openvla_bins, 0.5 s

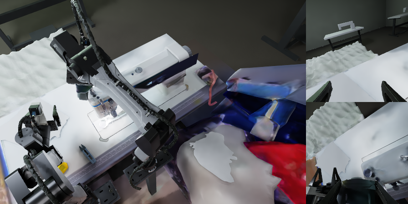R -245 -86 693, -36 2 93, 93 3 36, 51. L -443 29 796, -24 -79 57, 96 -9 28, 78. Camera 862, -2 -54 -84

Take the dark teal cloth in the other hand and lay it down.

87 132 148 112 144 135 128 159 134 108 152 136 145 226
